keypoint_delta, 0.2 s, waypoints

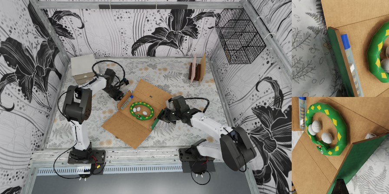R 97 867 359, -67 72 18, 72 69 -11, 0. L -139 897 502, 49 87 -2, 60 -36 -72, 0. Camera 936, 1 87 50, 100 -2 0

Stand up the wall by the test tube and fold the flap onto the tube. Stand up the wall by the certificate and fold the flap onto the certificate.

R490504510500502492500501492 L502501498502498502502498502
